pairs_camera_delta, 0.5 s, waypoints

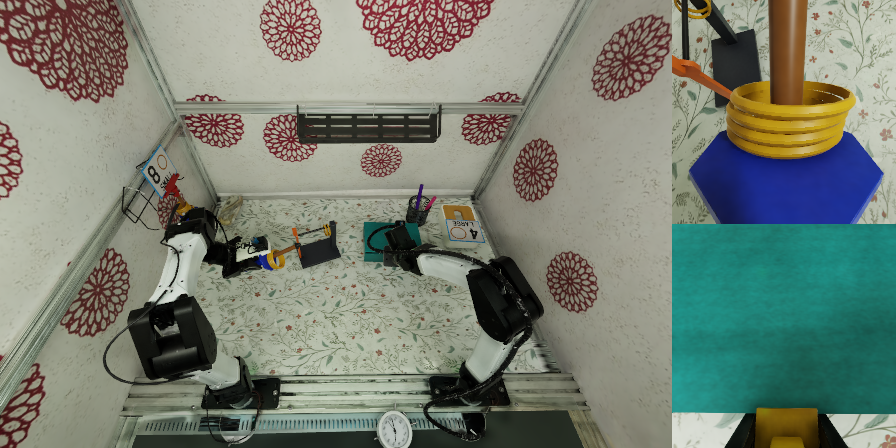R 206 108 967, 2 4 100, 100 4 -3, 34. L -230 114 802, 56 32 77, 18 86 -49, 19. Camera 885, 0 -64 -77

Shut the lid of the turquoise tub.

R: position x=+1 y=+6 z=-1 rotation rx=-1.4 ry=+0.6 rz=+0.1 grip=-4 | L: position x=+0 y=+0 z=+0 grip=-19
